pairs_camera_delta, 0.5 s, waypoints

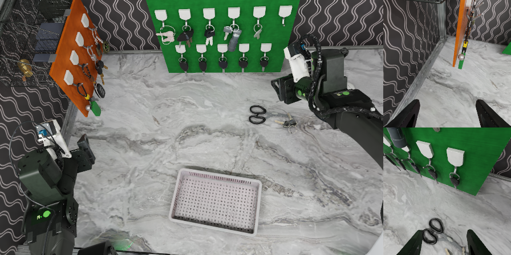R 253 -131 828, -31 -34 89, 93 -32 20, 52. L -303 37 755, -17 -57 81, 96 -27 1, 68. Camera 868, -11 -45 -89

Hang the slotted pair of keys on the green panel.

R: position x=+45 y=+69 z=+49 rotation rx=-32.4 ry=+20.7 rz=-8.4 grip=+8 | L: position x=-1 y=+1 z=-1 rotation rx=-0.1 ry=+0.0 rz=-0.1 grip=-1
